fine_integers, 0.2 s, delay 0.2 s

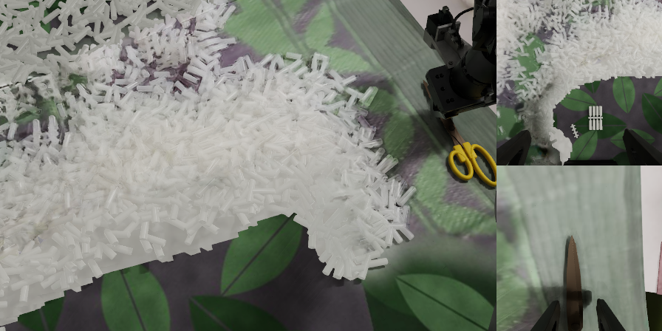R 459 -424 25, 20 -2 -98, 3 -100 3, 37. L 273 270 305, 44 -1 -90, -1 -100 0, 92. Camera 54 10 807, 44 -13 -89, -28 -96 0
45865,-42354,2523,31026,479,3152,3687,27304,27022,30536,30565,-150,7035,9200

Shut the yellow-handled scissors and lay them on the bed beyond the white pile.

42656,-41032,10636,30888,209,3681,9163,27299,27018,30541,30564,-150,7036,9200
